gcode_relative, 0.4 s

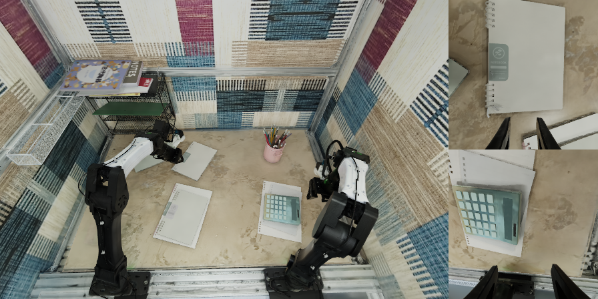R 249 -421 143, 1 17 -99, -13 -98 -17, 60. L 481 140 99, 28 -33 -90, -45 -87 19, 29. Camera -116 -61 905, 63 -1 -78, -2 -100 0

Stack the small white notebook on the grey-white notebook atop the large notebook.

T1 G91 G1 X0.0 Y0.0 Z0.0 A0.0 B0.0 C0.0 S59.8
T2 G91 G1 X11.5 Y19.8 Z-7.3 A3.4 B-2.7 C-0.7 S27.7
